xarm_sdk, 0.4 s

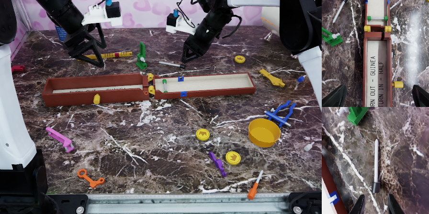R 476 -27 48, 13 47 -87, 92 -38 -7, 29. L 362 208 145, 0 -49 -87, -100 -8 5, 89. Camera -219 45 540, 70 1 -72, 0 -100 -2
right.set_servo_cartesian([476.5, -27.0, 47.8, -175.7, -28.8, 65.2])
right.set_gripper_position(266)
left.set_servo_cartesian([361.9, 207.7, 145.2, 177.0, -29.0, -84.0])
left.set_gripper_position(821)

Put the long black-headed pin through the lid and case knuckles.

right.set_servo_cartesian([476.4, -23.9, 17.8, -174.2, -27.2, 64.1])
right.set_gripper_position(255)
left.set_servo_cartesian([361.6, 207.8, 145.2, 177.0, -29.0, -84.0])
left.set_gripper_position(817)
